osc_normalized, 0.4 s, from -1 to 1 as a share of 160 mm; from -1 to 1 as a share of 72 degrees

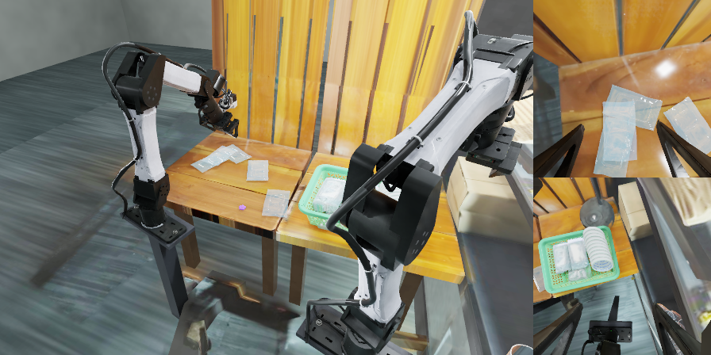R 270 -352 312, 50 0 -87, -1 -100 0, 92. L 402 395 100, 50 5 -86, 8 -100 -1, 92. Camera -360 -354 641, 66 48 -58, 59 -81 0

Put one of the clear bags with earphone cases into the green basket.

[0.000, 0.000, 0.000, 0.000, 0.000, 0.000, -1.00, 0.007, 0.003, -0.200, 0.003, 0.000, 0.003, -1.00]
